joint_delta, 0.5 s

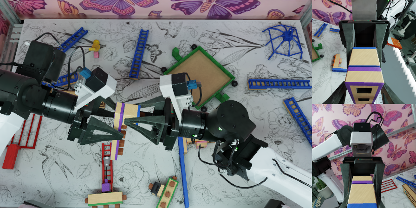R joints 46 73 46 38 -37 28, 198 51 363, 10 98 15, 93 -4 -37, 31. L joints -18 79 84 -79 67 50, 189 79 337, -18 -91 -38, -93 3 37, 54. Camera 3 2 866, 40 0 -92, 0 -100 0

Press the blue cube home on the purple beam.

R501502500500500500469 L500500500500500500458
